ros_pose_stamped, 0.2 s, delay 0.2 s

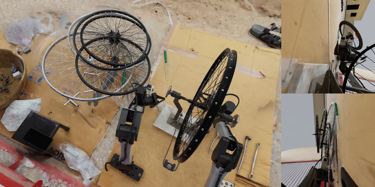R 603 -8 95, 35 93 -7, -3 -7 -100, 42. L 467 195 87, 66 -70 -29, 20 -21 96, 1. Camera 52 143 1040, 36 19 -91, 47 -88 0
right_pose: {position: {x: 0.6026, y: -0.0078, z: 0.0952}, orientation: {x: -0.720, y: 0.134, z: -0.119, w: 0.670}}
right_gripper: {position: 0.0420}
left_pose: {position: {x: 0.4665, y: 0.1950, z: 0.0872}, orientation: {x: 0.745, y: 0.296, z: 0.219, w: 0.556}}
left_gripper: {position: 0.0013}

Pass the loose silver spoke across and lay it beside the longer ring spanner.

right_pose: {position: {x: 0.6048, y: 0.0166, z: 0.1020}, orientation: {x: -0.704, y: 0.122, z: -0.108, w: 0.692}}
right_gripper: {position: 0.0429}
left_pose: {position: {x: 0.5097, y: 0.1530, z: 0.1094}, orientation: {x: 0.713, y: 0.231, z: 0.219, w: 0.624}}
left_gripper: {position: 0.0000}
